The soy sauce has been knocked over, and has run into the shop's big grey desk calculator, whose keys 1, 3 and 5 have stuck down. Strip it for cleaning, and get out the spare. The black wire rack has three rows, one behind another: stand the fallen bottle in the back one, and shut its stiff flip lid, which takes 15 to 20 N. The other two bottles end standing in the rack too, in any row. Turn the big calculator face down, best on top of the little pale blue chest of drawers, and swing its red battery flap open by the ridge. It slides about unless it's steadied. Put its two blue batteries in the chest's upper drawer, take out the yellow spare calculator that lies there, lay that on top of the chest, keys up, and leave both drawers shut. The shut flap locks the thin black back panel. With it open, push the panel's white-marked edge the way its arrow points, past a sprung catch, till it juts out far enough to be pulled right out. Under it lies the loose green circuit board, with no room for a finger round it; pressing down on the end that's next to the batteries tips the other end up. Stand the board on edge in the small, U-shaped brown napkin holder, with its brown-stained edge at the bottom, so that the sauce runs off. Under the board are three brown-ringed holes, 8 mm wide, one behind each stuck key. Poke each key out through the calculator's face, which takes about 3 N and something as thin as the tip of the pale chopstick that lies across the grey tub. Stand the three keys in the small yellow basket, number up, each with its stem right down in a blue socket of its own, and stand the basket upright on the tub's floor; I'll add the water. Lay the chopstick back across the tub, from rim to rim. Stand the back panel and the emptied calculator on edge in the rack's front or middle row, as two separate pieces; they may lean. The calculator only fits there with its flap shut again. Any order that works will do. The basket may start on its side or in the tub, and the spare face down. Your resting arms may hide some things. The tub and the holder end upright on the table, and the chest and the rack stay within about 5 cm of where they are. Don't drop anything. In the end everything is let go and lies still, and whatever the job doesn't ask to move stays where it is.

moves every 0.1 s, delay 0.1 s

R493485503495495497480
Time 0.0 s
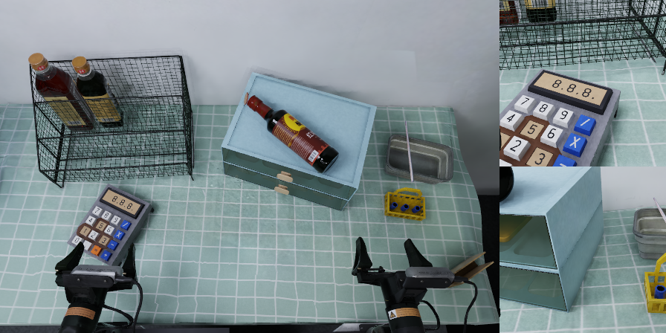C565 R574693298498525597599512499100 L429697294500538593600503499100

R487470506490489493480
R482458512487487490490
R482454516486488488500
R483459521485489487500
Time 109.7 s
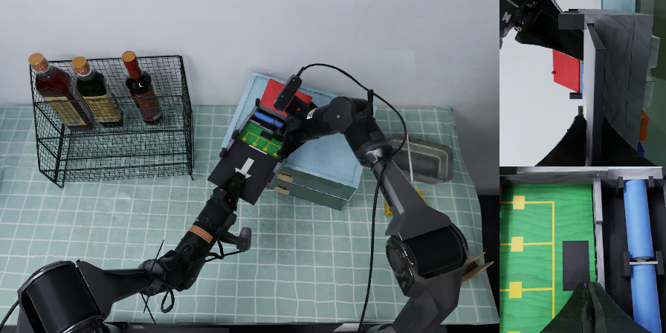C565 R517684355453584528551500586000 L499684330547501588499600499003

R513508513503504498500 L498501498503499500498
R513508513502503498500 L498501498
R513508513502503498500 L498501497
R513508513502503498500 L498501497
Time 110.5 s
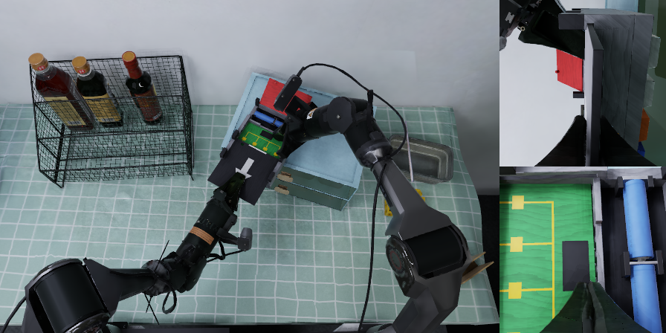C565 R517684355453584528551499586000 L499684330546499589500600501003

R513508513502504498500 L499501499
R513508513502504498500
R513507513502504498500
R513507513502504498500
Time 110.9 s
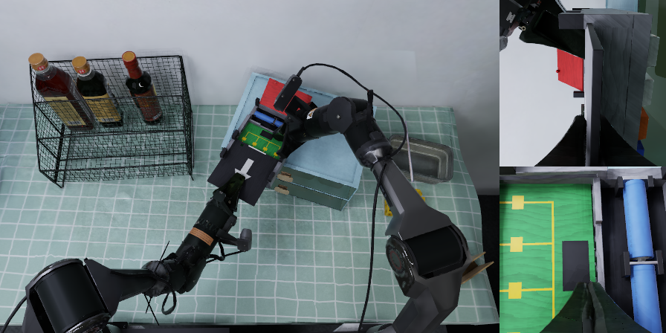C565 R517684355453584528551499586000 L499684329546498589500600502003

R515507517502504498500 L499500499
R517507521502504498500
R519507525503504498500
R522507528503504498500
R523507531503504498500
R525507532503505498500
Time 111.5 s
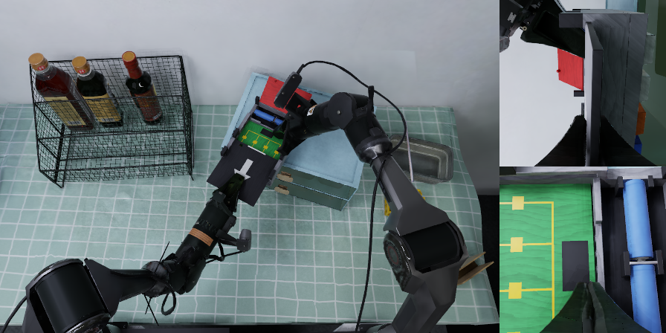C565 R517684357453584527550500587000 L499684329546498589500600502003

R525506532504505498500
R526507531504505498500
R525507530503505498500
R525507529503505498500
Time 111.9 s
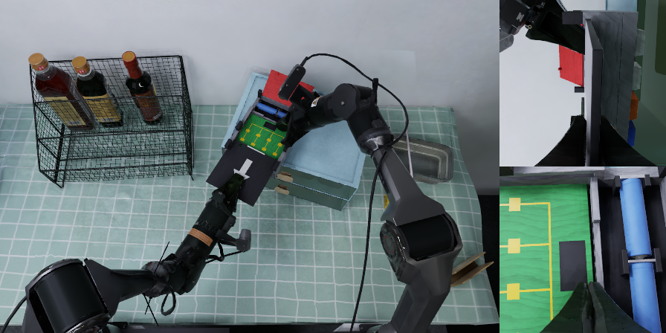C565 R519683362452584528550500587000 L498684329546498589500600502003

R525507528503505498500
R524507526502504498500
R522507524502504498500
R522507522502504498500
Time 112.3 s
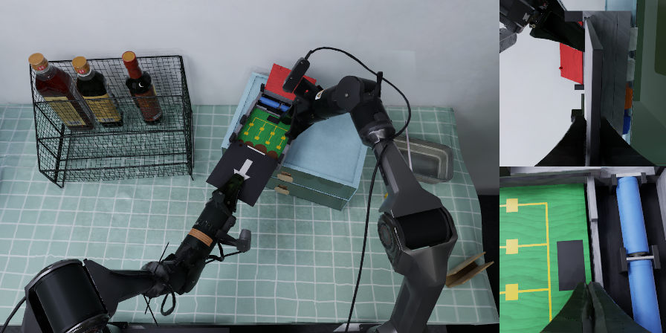C565 R522683367452583528550500586000 L498684329546498589500600502003

R522507522503504498500
R522507523503504498500
R521507521503504498500
R517502517503504498500 L499498501
